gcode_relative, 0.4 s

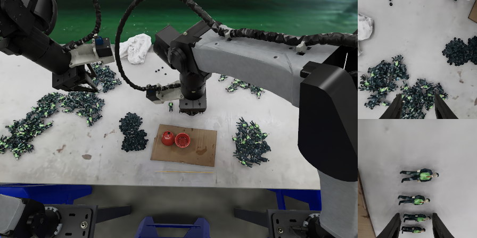R 307 -25 13, -1 -1 -100, 100 2 -1, 44. L 332 229 93, 5 -34 -94, -96 -26 4, 43. Camera 58 -4 548, 36 3 -93, 2 -100 -2

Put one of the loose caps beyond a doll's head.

T1 G91 G1 X4.2 Y3.8 Z25.5 A2.4 B-2.5 C0.1 S43.0
T2 G91 G1 X16.5 Y-31.1 Z-5.5 A3.0 B6.8 C24.2 S16.5
